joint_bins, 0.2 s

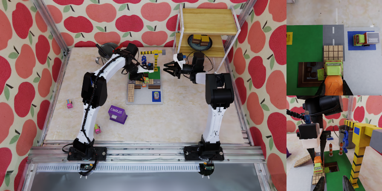R joints 2 121 70 33 -77 -19, 456 -122 159, 18 98 -8, 98 -18 0, 28. L joints -25 134 119 -61 28 62, 426 13 94, -2 -52 -85, -100 2 1, 24. Camera -177 -2 968, 48 1 -87, 0 -100 -1

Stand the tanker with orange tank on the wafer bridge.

128 128 128 128 128 128 76 128 128 128 129 128 128 36
